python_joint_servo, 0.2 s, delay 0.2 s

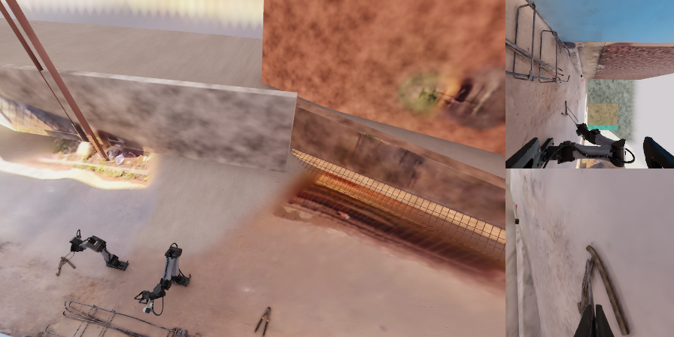R joints -95 86 45 3 -12 61, 0 -726 140, 14 -78 -61, -44 50 -75, 5. L joints -1 60 24 34 61 -89, 274 161 260, 47 -88 -2, 2 -1 100, 92. Camera 646 1150 2292, -68 -16 -71, -22 98 0
right.servo_j([-1.656, 1.507, 0.790, 0.048, -0.207, 1.059])
right.gripper.move(0.005)
left.servo_j([-0.009, 1.039, 0.413, 0.590, 1.069, -1.552])
left.gripper.move(0.092)

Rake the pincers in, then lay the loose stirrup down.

right.servo_j([-1.673, 1.470, 0.781, 0.001, -0.215, 1.071])
right.gripper.move(0.000)
left.gripper.move(0.093)
